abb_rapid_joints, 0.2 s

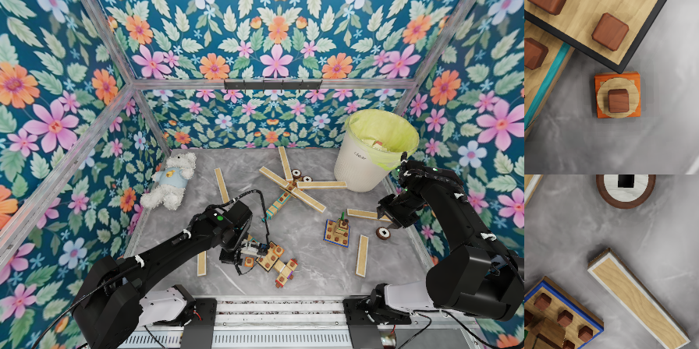R joints -15 85 76 -80 -1 48, 245 -367 166, -1 1 -100, -89 -46 1, 36. L joints -39 77 50 -55 12 61, 164 134 88, -4 -22 -97, -98 18 0, 59. Camera -46 62 799, 62 0 -78, 0 -100 0
T_ROB_R: MoveAbsJ [-14.8,84.8,75.6,-80.2,-1.5,48.2], vmax, fine, tool0;
T_ROB_R: g_MoveTo 36.4;
T_ROB_L: MoveAbsJ [-38.6,77.4,49.9,-55.2,12.0,60.9], vmax, fine, tool0;
T_ROB_L: g_MoveTo 58.5;

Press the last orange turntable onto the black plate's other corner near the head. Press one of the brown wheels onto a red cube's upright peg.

T_ROB_R: MoveAbsJ [-25.3,92.4,72.8,-68.5,-1.7,38.3], vmax, fine, tool0;
T_ROB_R: g_MoveTo 35.1;
T_ROB_L: MoveAbsJ [-38.8,77.9,49.8,-54.8,13.2,61.1], vmax, fine, tool0;
T_ROB_L: g_MoveTo 59.5;
